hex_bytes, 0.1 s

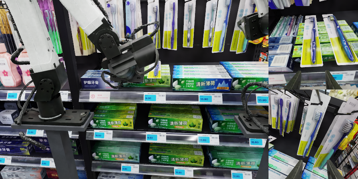R 349 54 623, -9 1 100, 95 -30 8, 42. L -19 212 622, 13 45 88, 99 4 -16, 42. Camera 281, -2 40 92, 100 5 0

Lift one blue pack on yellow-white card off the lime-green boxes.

8008008008008008008DB7FF7FB8027F87F08058E1
